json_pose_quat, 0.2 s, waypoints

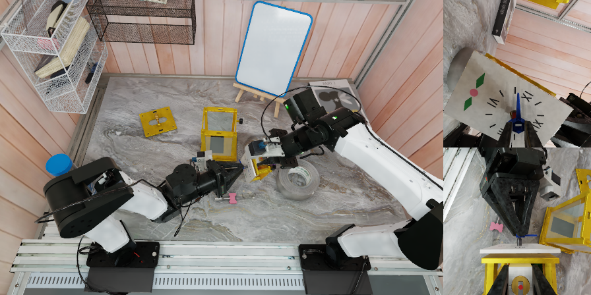R 214 -76 213, 4 62 -78, 94 25 25, 20. L 214 -23 159, 48 -87 -8, 29 7 96, 12. Camera -151 41 839, 54 -2 -84, 1 -100 2
{"right": {"position": [0.214, -0.076, 0.213], "rotation": [0.171, -0.544, -0.772, -0.283], "gripper": 0.020}, "left": {"position": [0.214, -0.023, 0.159], "rotation": [0.675, 0.677, 0.285, 0.074], "gripper": 0.012}}

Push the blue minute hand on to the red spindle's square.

{"right": {"position": [0.214, -0.076, 0.212], "rotation": [0.169, -0.542, -0.772, -0.286], "gripper": 0.000}, "left": {"position": [0.213, -0.026, 0.156], "rotation": [0.673, 0.678, 0.287, 0.078], "gripper": 0.000}}
